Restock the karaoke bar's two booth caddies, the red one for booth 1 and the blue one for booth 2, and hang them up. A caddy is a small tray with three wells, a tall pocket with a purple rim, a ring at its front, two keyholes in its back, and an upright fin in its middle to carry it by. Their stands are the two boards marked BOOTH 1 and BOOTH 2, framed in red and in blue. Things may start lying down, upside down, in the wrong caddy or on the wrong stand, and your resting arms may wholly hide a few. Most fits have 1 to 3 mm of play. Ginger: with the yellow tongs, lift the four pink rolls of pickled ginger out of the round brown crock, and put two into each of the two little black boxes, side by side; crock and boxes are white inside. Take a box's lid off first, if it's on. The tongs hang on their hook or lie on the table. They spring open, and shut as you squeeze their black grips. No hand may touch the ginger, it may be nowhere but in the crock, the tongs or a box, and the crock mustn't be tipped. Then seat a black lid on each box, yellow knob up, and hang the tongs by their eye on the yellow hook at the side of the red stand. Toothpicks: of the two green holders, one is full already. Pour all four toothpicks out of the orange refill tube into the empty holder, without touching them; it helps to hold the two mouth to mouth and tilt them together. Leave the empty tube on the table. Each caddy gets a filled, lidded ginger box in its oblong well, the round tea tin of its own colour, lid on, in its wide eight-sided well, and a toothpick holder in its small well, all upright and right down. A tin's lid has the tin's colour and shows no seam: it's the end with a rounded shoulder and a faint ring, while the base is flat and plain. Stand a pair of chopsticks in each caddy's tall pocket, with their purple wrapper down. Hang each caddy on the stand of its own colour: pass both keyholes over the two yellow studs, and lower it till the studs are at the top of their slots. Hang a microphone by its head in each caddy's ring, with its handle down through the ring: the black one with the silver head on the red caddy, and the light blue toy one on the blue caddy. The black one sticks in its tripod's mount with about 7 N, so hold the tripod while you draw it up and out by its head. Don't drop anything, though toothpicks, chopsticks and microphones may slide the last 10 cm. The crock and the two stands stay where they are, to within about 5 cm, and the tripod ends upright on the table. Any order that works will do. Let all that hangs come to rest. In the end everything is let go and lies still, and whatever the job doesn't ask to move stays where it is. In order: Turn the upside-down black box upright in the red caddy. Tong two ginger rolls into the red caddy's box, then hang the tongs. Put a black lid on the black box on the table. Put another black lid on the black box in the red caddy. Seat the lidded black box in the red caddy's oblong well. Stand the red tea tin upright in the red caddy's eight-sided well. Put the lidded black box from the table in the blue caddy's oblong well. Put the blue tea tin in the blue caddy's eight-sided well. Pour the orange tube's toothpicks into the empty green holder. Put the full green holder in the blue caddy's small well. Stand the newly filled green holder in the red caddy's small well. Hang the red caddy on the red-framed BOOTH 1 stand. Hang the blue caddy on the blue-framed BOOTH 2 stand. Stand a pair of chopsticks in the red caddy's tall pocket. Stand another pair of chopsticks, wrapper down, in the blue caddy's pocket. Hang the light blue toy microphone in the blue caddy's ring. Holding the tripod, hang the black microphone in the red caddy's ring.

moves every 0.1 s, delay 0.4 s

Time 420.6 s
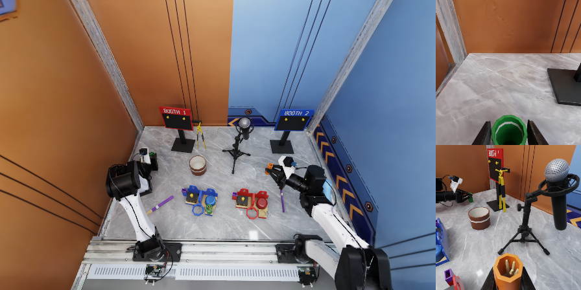C551 R555675357425517564565500576021 L405712404502519598600500498034

L500500500500500500495
L500500500500500500495
L500500500500500500505
hold
hold
